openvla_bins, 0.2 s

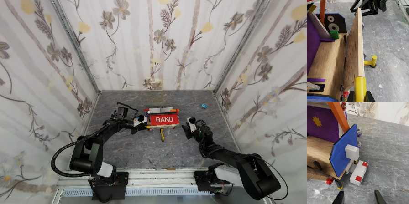R 227 167 887, -44 -40 80, 88 -37 31, 36. L -53 168 835, 88 23 42, 7 79 -60, 14. Camera 893, 1 -64 -77

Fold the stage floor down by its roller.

128 128 128 128 128 128 96 128 132 127 130 128 128 35
